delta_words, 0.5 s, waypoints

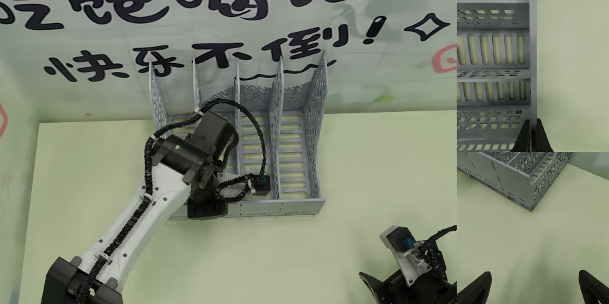R 280 911 146, -41 71 57, 82 1 58, 93. L -19 929 260, 25 97 -2, 4 -3 -100, 6. Camera 1050, 0 93 36, 100 0 0

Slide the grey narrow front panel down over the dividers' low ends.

R right 1 down 1 near 1 tipaway 0 open 1 L right 1 down 17 near 2 tipaway 1 close 6
